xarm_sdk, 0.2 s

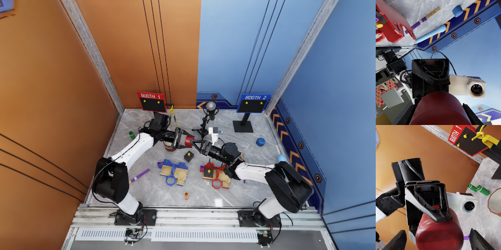R 296 20 235, 42 90 10, 49 -13 -86, 73. L 301 34 235, -6 -95 -31, 83 -22 51, 52. Camera -122 41 892, 63 1 -78, 1 -100 -1
right.set_servo_cartesian([296.3, 20.4, 235.0, -83.2, -29.6, -28.6])
right.set_gripper_position(662)
left.set_servo_cartesian([301.4, 34.5, 235.1, 121.2, 53.4, 22.1])
left.set_gripper_position(472)

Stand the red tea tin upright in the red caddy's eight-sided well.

right.set_servo_cartesian([299.4, 25.5, 234.8, -83.4, -29.2, -29.0])
right.set_gripper_position(659)
left.set_servo_cartesian([301.4, 34.4, 235.0, 121.2, 53.4, 22.1])
left.set_gripper_position(96)
